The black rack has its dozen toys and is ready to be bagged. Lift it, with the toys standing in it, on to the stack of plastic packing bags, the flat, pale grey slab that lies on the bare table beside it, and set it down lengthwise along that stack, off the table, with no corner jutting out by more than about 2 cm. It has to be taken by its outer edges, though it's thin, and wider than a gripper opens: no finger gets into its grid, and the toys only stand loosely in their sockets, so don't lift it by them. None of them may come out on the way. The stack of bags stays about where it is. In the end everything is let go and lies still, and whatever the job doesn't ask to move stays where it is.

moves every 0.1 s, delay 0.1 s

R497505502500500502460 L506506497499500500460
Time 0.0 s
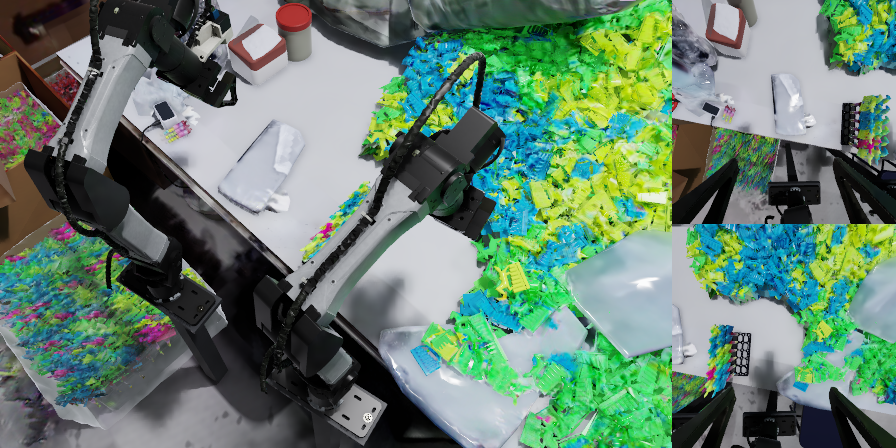C559 R544689366527589538584498445093 L445689429525589537584498446093

R495511504500499503460 L512511494497501499460
R489525508501499508460 L526525486493502498460
R483535511502498512461 L537533481491502497460
R476544517504497516470 L548544475488502495469
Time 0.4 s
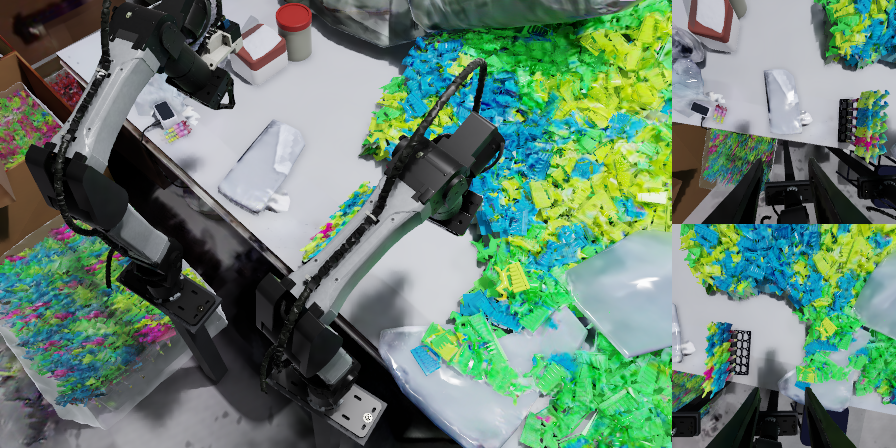C559 R544695367523590536584501446036 L450695427526591531582495444036

R473548520505497519489 L553549474486502494489
R472553523507497522500 L556554475484501492500
R472556524508497525500 L559557476482501491500
R474558525508496526500 L558562479479502490500
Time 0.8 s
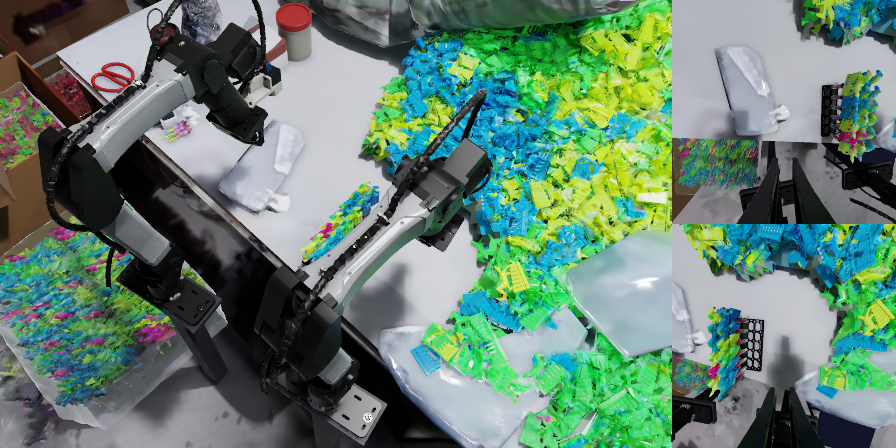C559 R536713370503593536584517448016 L466712417529595514578485439015

R476560525508496528500 L555563479478502490500
R480557523508496527500 L548558483479503489500
R482554520508496526500 L543554484480503489500
R487546516508496522500 L534547488483503489500
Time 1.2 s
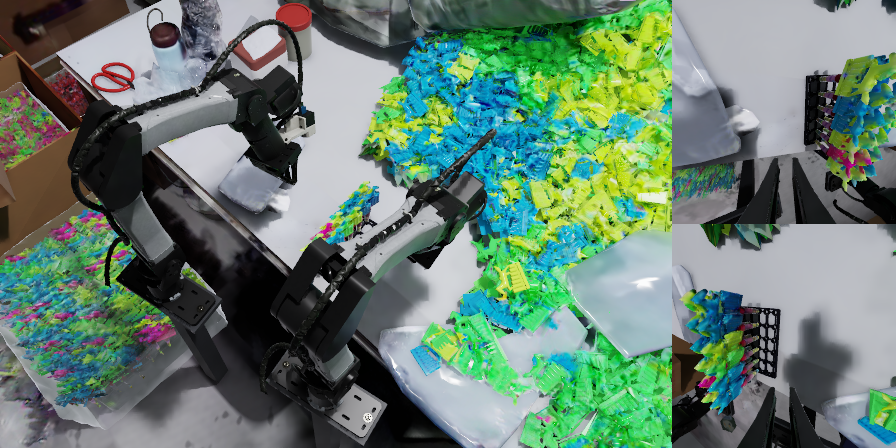C559 R529735375477590537577540451016 L480734411533594491575468442015

R490541514509496519500 L527543489484504490500
R491533511508497514500 L520535491488503492500
R493528508507497510500 L515530493491503493500
R494522506506498507500 L509524494494502494500
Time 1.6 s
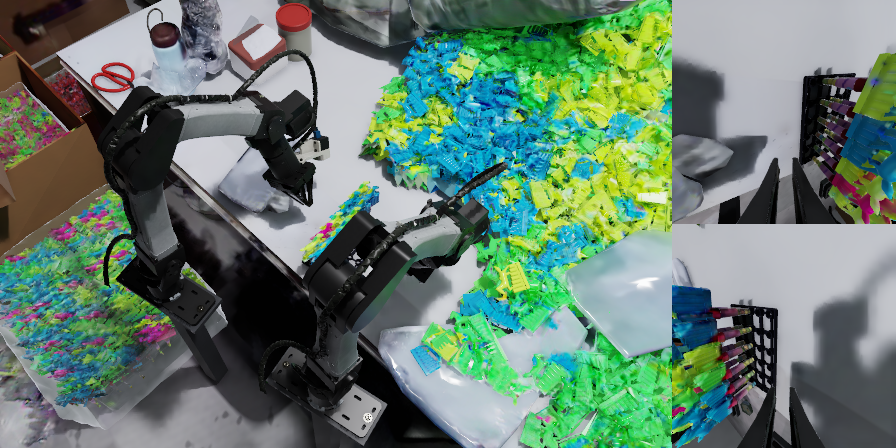C559 R527750378461583540570555454016 L486749408538590477572456446015

R495519504505498505500 L506521496496502495500
R495516502504499504500 L504518496497502497500
R495513502503499504500 L503515496497502498500
R495511501502499504500 L502514495497502498500
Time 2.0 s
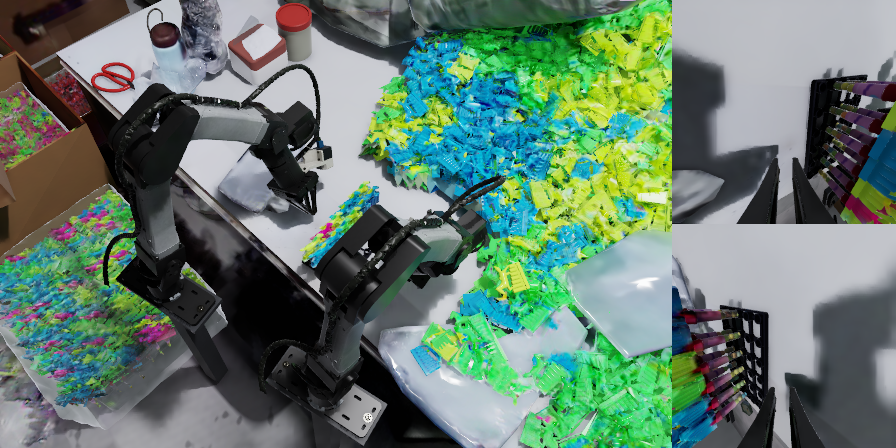C559 R527756379459581542569557456016 L488756408540588475570453446015

R495511500502499504500 L501513494497501499500
R494511499501499504500 L500512494497501499500
R493510498501499504500 L499512494497501499500
R493506498501499504500 L499509494497501499500
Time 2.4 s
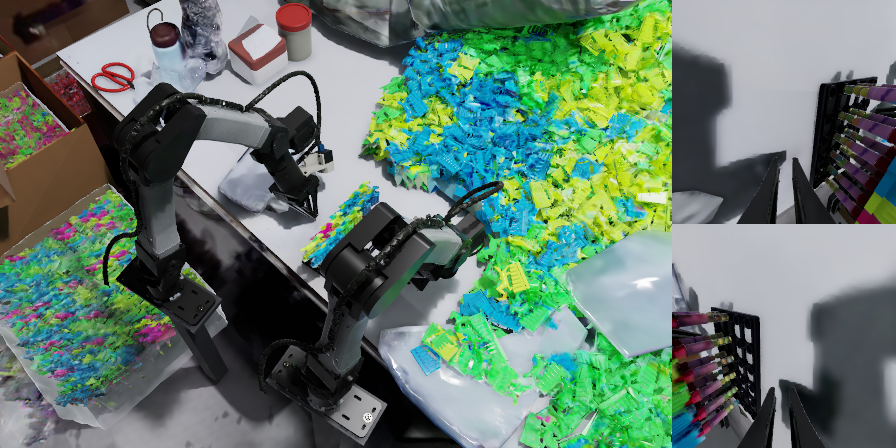C559 R527759380460581543570558457016 L488759408541588476569452446015

R493505497500499504500 L499506493496501500500
R493505496499499504500 L498505493496501500500
R493505496499499504500 L498505493496501501500
R493505496499499504500 L498505493496501501500
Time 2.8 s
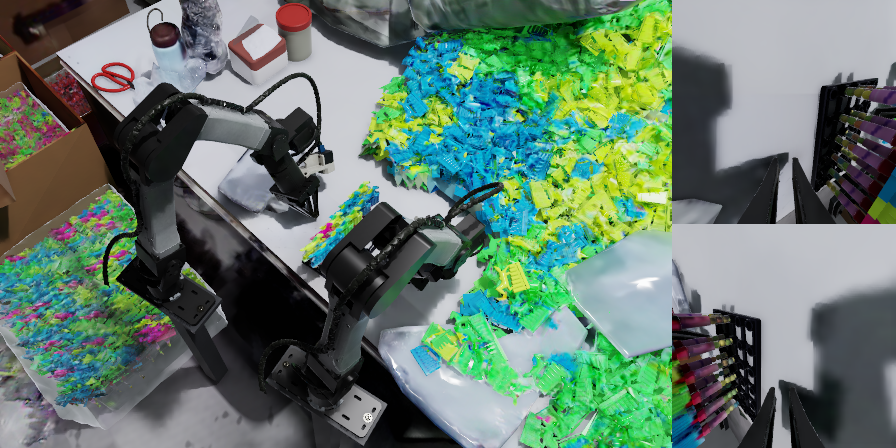C559 R528759380460580544569558458016 L489760408542587476569452446015

R493505496498499504500 L497505493496501501500
R493505495498499504500 L497505494496501501500
R493505495498499503500 L496505494497501502500
R495505495497500503500 L496505495498501502500
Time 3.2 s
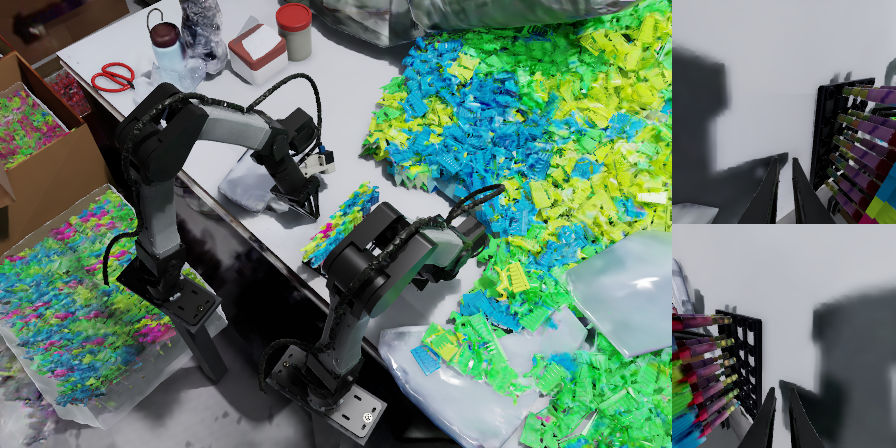C559 R527759380458579546569560459015 L489760408543586474568450446015

R495505495497500502500 L496505497
R495505495497500502500 L496505497
R485499500498499502500 L505496491500500500500
R476492505500498502500 L515487486502499498500
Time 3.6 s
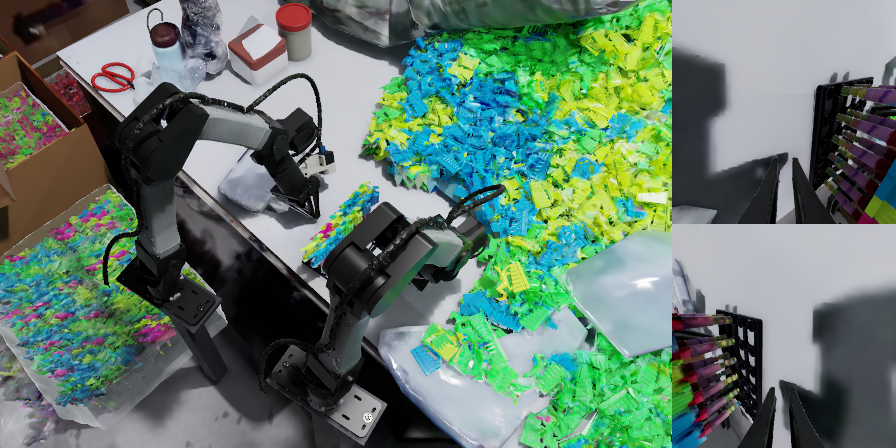C559 R527759380458578546568561459015 L490760408544586474567450446015

R468494505498498502500 L518488479
R467495504497498502500 L518490475502498499500
R478497506 L514496484502496500500
R486498508 L512502492501495502500
